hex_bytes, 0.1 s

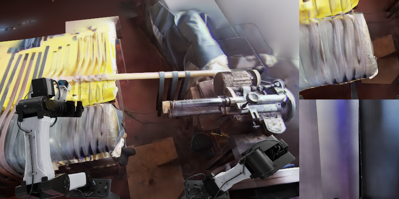R 578 1004 253, 33 94 10, 9 8 -99, 23. L -361 660 388, 2 88 48, 100 0 -3, 95. Camera 974, -2 83 55, 100 2 0

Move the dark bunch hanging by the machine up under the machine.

800800800800800800FFF800800800800800800000
